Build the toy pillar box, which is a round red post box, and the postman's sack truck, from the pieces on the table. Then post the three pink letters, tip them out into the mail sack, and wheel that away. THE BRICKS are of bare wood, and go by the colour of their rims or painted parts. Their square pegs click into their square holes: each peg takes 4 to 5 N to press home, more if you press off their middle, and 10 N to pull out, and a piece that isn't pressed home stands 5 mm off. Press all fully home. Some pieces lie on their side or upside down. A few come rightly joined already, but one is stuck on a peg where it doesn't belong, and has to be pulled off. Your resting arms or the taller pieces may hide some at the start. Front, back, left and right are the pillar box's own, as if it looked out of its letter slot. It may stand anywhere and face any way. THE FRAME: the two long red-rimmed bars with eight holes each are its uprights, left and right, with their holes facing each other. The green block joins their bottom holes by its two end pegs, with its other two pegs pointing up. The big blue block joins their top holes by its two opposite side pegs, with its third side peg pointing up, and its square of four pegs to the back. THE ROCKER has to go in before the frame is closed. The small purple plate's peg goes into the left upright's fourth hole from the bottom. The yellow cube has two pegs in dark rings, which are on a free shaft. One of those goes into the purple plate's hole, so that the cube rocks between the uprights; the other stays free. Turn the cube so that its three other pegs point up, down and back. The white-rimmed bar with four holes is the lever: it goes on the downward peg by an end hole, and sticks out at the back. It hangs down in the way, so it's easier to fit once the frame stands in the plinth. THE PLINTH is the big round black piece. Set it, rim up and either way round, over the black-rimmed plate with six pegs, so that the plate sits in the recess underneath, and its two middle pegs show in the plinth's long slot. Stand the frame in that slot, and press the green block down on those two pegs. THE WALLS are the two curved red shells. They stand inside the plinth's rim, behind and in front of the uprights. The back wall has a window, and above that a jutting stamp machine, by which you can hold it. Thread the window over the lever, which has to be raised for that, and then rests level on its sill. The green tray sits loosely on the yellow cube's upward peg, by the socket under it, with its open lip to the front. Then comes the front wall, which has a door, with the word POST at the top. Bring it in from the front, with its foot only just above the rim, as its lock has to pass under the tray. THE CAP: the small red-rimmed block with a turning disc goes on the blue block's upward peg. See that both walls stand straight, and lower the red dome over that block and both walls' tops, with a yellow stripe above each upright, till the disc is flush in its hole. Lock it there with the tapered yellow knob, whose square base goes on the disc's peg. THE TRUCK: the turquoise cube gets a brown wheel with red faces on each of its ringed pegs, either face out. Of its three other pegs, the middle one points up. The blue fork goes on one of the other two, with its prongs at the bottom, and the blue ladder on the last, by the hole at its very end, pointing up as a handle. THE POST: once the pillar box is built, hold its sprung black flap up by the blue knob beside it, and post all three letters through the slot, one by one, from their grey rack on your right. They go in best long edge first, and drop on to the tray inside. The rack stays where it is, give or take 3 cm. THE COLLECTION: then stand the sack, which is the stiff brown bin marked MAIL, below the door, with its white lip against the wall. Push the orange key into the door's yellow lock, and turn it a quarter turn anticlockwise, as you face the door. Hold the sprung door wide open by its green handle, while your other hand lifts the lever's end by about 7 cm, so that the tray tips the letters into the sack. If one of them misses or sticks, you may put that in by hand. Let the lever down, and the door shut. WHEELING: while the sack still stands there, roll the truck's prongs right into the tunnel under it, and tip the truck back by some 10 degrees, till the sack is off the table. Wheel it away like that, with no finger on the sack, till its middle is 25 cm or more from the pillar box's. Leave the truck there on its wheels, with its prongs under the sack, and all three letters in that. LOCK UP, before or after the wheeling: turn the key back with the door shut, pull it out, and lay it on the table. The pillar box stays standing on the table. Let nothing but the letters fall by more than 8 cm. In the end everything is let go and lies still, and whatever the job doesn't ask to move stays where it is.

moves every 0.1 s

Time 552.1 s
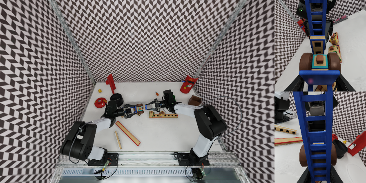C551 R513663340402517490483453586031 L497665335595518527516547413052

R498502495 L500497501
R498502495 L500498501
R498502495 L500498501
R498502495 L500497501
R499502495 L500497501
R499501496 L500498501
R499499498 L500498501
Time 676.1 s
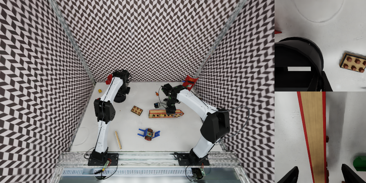C551 R557674339502600502498498600076 L470669372501599511596502471006

R501473496499499500500 L521448475506544498495
R494476501498498504500 L521451474506544498495
R489482506497496508500 L521454473506544497495
R478492513496492513500 L521464473505544497495
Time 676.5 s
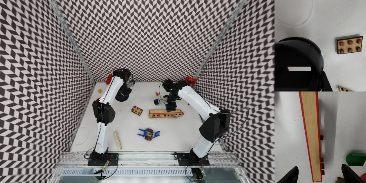C551 R554666342498600503496497600076 L475663366506599509576501435006

R472501517495489517500 L522474472504545497495
R464504523496486521500 L522484470503545497495
R459504528498484525500 L523490470503545496495
R454502534501482529500 L523491472504544494495
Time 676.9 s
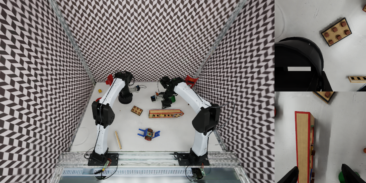C551 R544668349480598498485499599076 L480666357509600499543495410006

R450502537503481533500 L523490474506544492495
R452507537506480533500 L523489475507544490495
R455512536507481533500 L523489474507543489495
R461514531508483530500 L522488476507540488495
